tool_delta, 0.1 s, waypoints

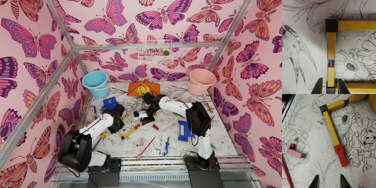R -5 776 366, -52 80 -30, -36 12 93, 26. L -187 809 330, -9 99 10, 77 1 64, 20. Camera 872, -1 78 63, 100 2 0

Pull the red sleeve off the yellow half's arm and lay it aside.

R509521510512512468501 L501501499500500500499
